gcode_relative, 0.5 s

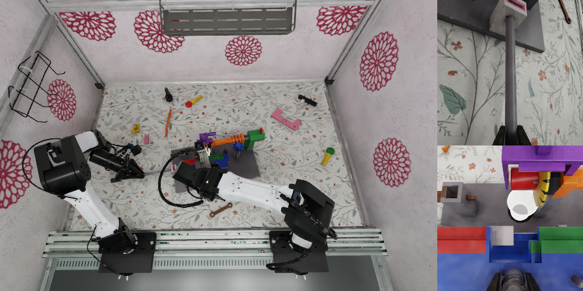R 249 30 126, 62 11 -78, 18 -98 0, 17. L 251 286 42, -22 -76 -61, -85 -16 50, 10. Camera -42 -35 905, 44 1 -90, -1 -100 -2

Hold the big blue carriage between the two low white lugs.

T1 G91 G1 X0.0 Y0.0 Z0.0 A0.0 B0.0 C0.0 S0.0
T2 G91 G1 X0.4 Y-5.2 Z-0.1 A0.0 B0.0 C0.0 S0.0
